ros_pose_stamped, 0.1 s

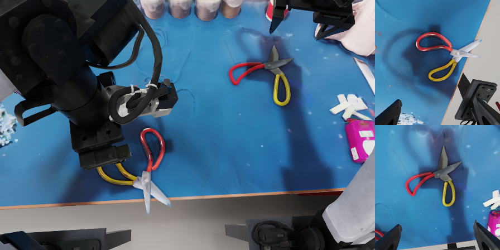R 404 -253 175, 8 -1 -100, -20 -98 0, 92. L 203 105 166, 0 -6 -100, -97 -23 2, 92. Camera 58 0 543, 37 -5 -93, -6 -100 3
right_pose: {position: {x: 0.4038, y: -0.2529, z: 0.1750}, orientation: {x: 0.994, y: -0.102, z: 0.041, w: 0.003}}
right_gripper: {position: 0.0918}
left_pose: {position: {x: 0.2031, y: 0.1053, z: 0.1658}, orientation: {x: 0.784, y: -0.620, z: 0.018, w: 0.026}}
left_gripper: {position: 0.0918}

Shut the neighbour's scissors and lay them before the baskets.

right_pose: {position: {x: 0.4197, y: -0.2446, z: 0.1560}, orientation: {x: 0.991, y: -0.132, z: 0.026, w: 0.000}}
left_pose: {position: {x: 0.2016, y: 0.0966, z: 0.1459}, orientation: {x: 0.701, y: -0.713, z: 0.004, w: 0.004}}
